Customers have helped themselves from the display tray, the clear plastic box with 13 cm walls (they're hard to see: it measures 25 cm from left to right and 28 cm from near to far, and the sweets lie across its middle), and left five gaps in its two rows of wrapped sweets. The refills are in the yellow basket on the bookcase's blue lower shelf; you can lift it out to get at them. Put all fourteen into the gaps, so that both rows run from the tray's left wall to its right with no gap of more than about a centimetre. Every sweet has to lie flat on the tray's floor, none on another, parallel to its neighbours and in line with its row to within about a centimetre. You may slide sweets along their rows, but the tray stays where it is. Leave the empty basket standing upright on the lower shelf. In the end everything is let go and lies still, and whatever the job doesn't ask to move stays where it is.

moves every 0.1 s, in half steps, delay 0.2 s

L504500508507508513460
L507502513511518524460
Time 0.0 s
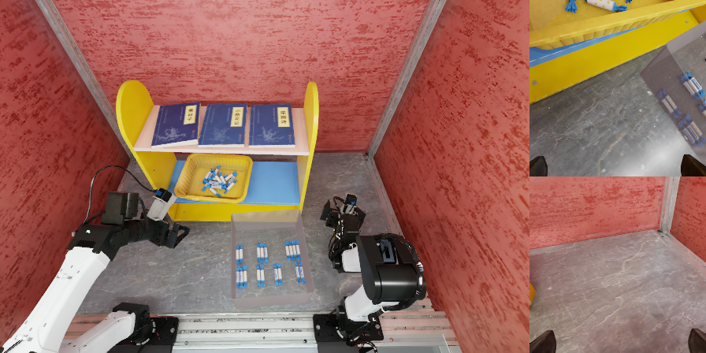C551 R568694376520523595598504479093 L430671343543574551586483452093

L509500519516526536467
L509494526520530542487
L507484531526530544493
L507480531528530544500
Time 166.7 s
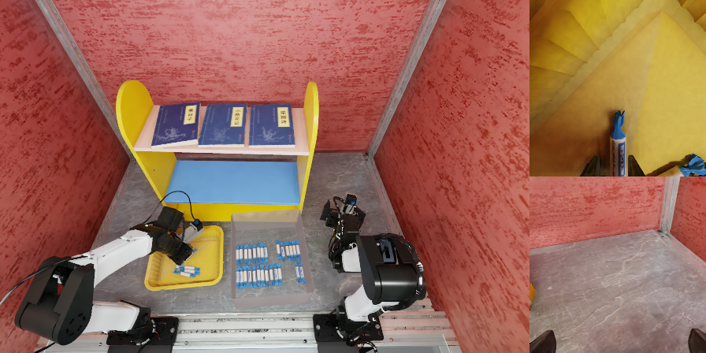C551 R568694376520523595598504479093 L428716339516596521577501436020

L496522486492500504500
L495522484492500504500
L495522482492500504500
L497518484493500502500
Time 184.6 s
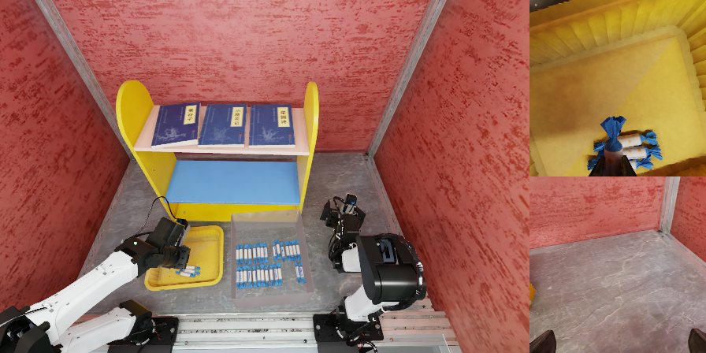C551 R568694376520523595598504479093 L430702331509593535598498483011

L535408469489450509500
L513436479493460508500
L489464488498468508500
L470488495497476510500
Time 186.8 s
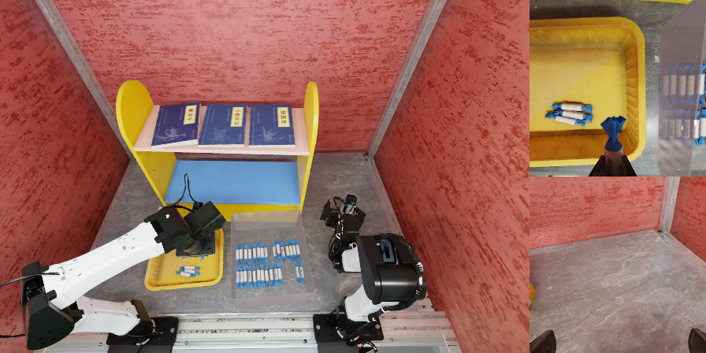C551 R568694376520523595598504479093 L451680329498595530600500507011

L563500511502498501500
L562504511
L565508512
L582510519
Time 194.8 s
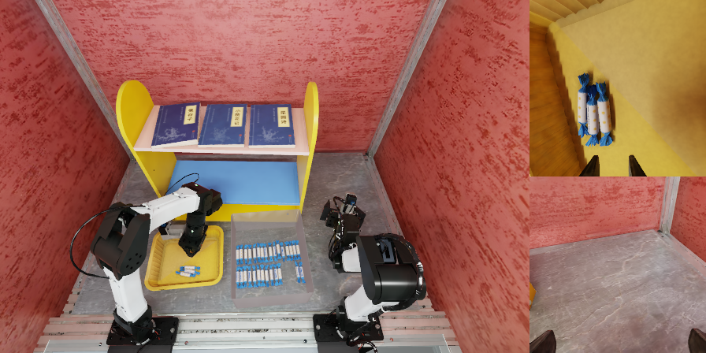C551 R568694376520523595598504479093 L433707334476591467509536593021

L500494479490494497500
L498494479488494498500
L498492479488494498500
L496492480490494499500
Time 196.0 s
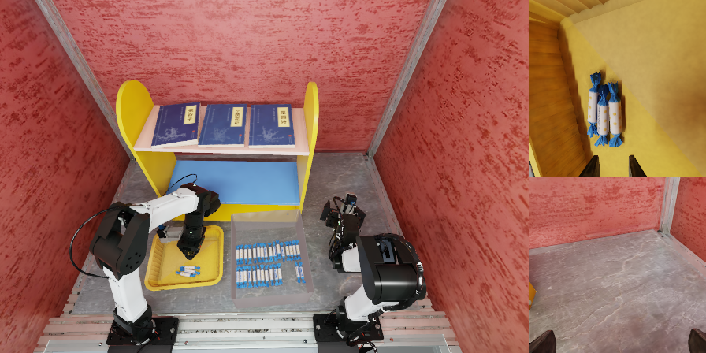C551 R568694376520523595598504479093 L433707332478590462506540591021

L499516491501498498500
L497530484
L497540482502496494500
L506528502509496492500
L511526512511496491500
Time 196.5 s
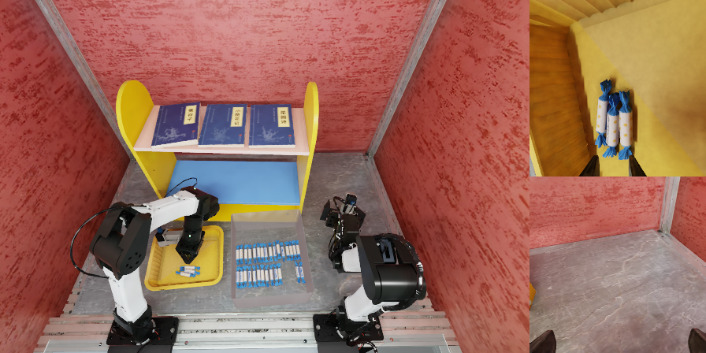C551 R568694376520523595598504479093 L431709328477588458505544590021

L514522515513498492500
L512524510513498493500
L509518511511498493500
L510516514511498493500
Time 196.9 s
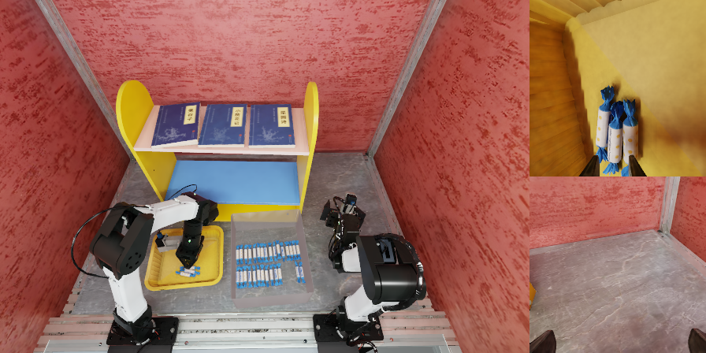C551 R568694376520523595598504479093 L431713326478588458504544590021

L512516514511500493500
L512520510510500495500
L510522507510500495500
L510518509510500495500
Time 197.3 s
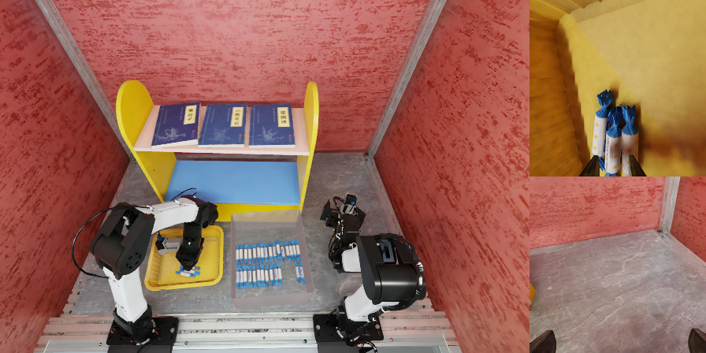C551 R568694376520523595598504479093 L431715325479588458504544590021

L509518511508500494500
L511518512508500496500
L511518512508500496500
L511518512508500496500
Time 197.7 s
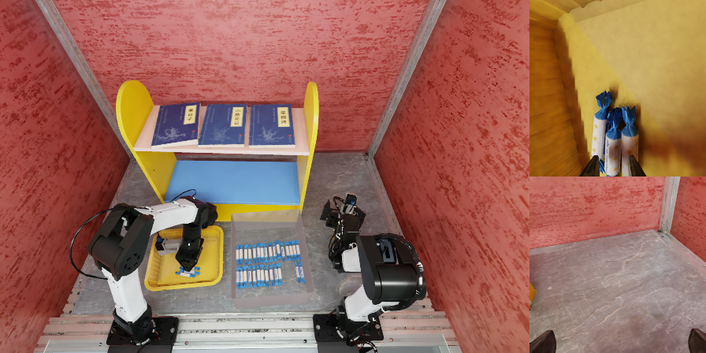C551 R568694376520523595598504479093 L431716325479589459503543590021

L511518512508500496500
L511518512508500496500
L511518512508500496500
L511516512508500496500
L511516512506502495500
L509516511506502495500
L511516512506502494500
L511516512506502495500
L511516512506502495500
L506506506505502497511
L502496501503500499511
L503480505513500493507
L503466509522500490500
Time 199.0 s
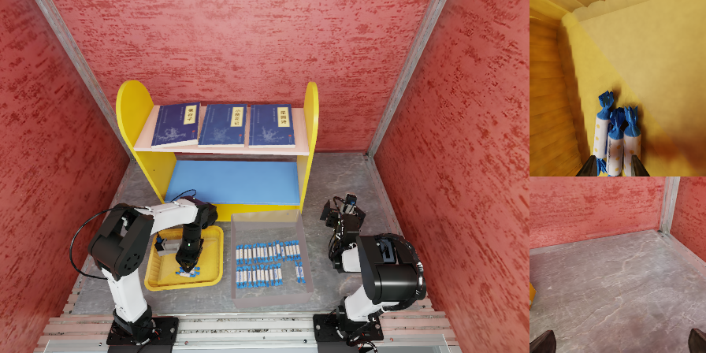C551 R568694376520523595598504479093 L431715324479588458503543590027

L505466510520500489500
L506476514517500493500
L505490512508500496500
L503498509
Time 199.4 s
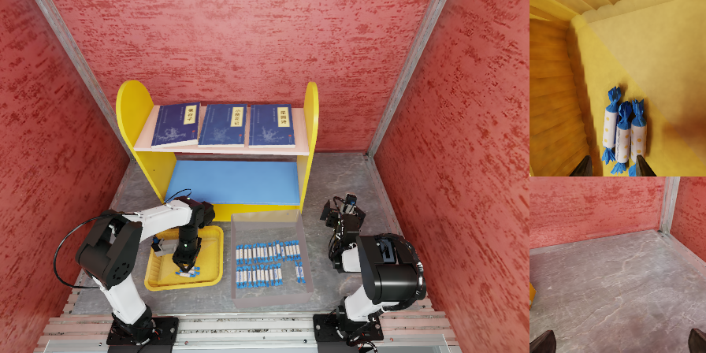C551 R568694376520523595598504479093 L431712324482592464504537593031

L504498508
L504498508
L504498508
L504498508
L504498508
L504498508
L502498507
L503496505
L503496505
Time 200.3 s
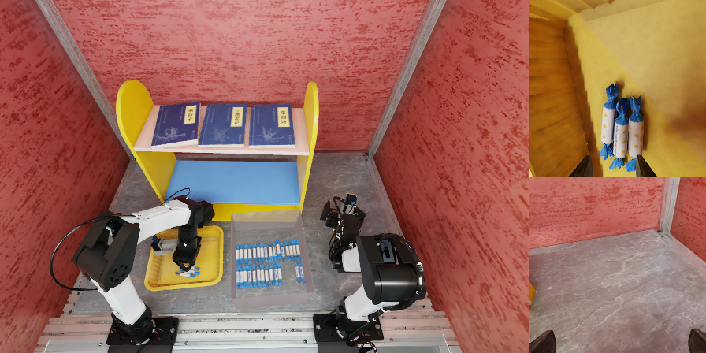C551 R568694376520523595598504479093 L431711324483592465504536593031

L503498503
L501498503
hold
hold
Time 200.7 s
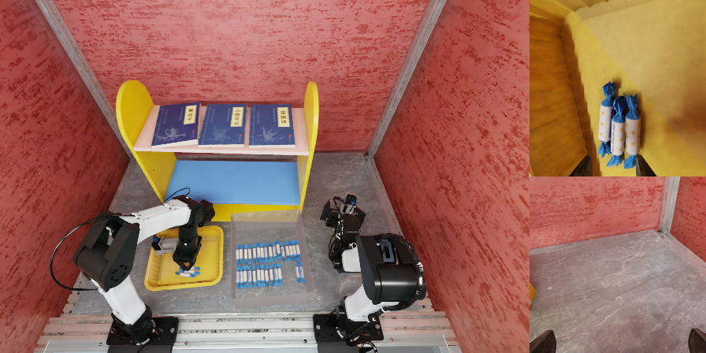C551 R568694376520523595598504479093 L431711325483592466504535593031

L498480514497504510489
L495464528494508519489
L491468529492510525494
L481486509485510529500
L474502490480508531500
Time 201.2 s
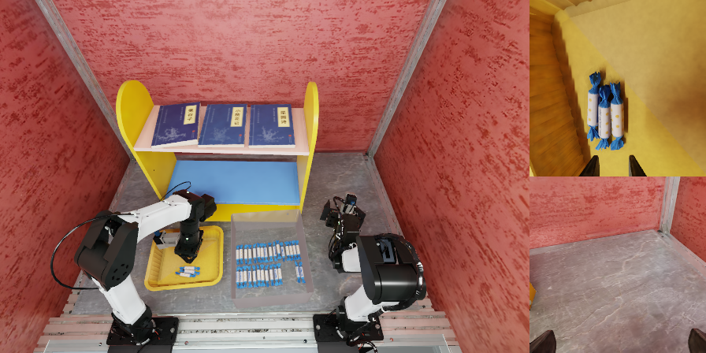C551 R568694376520523595598504479093 L433707331482594470506531595021

L474502488481504528500
L479502487485502521500
L481502486487502515500
L483502482488500513500
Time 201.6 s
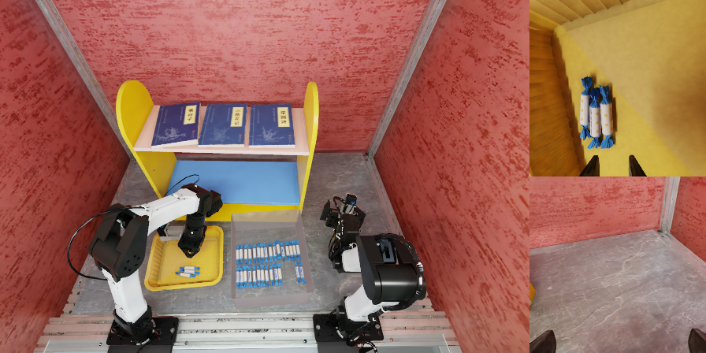C551 R568694376520523595598504479093 L433706333473591468506535594021

L484504484490500512500
L486504485490500512500
L486504485490500512500
L488504486491500510500
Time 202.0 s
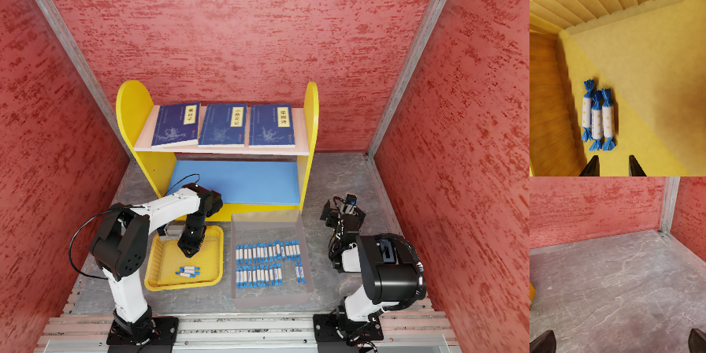C551 R568694376520523595598504479093 L432706333472590467506536593021

L492502491494500506500
L495500494
hold
hold
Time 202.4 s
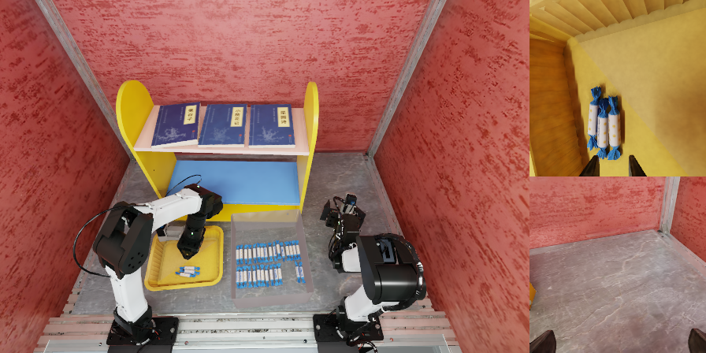C551 R568694376520523595598504479093 L430706332468588464504539592021

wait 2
L501520490
L501534484499500497500
L500546479
L505536491
